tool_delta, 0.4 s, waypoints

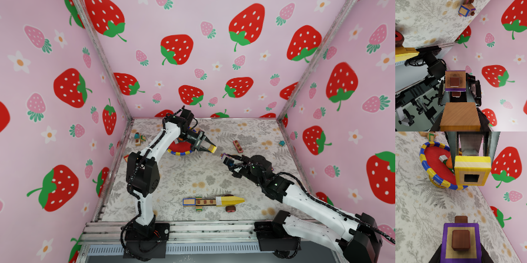R 156 674 384, -59 38 72, 44 -60 67, 31. L 76 638 421, 87 41 -26, 48 -60 64, 31. Camera 904, 1 78 63, 100 -2 0

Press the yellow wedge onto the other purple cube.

R531511492497516498469 L488505499498496500469
